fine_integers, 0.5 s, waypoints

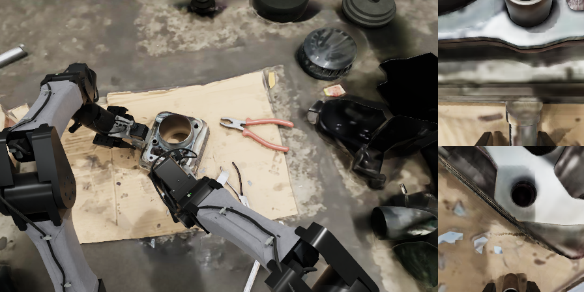R 268 76 34, 31 17 -94, 48 -88 1, 26. L 408 238 29, 1 -50 -87, -97 22 -14, 37. Camera 60 -12 821, 40 3 -91, 8 -100 0
26836,7627,3398,-29166,-7471,-5350,2571,40840,23778,2865,16927,-21927,5991,3656

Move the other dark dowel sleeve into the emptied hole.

27061,7655,11467,-29071,-7579,-5359,3094,40201,23937,10218,18573,-19852,6441,3780
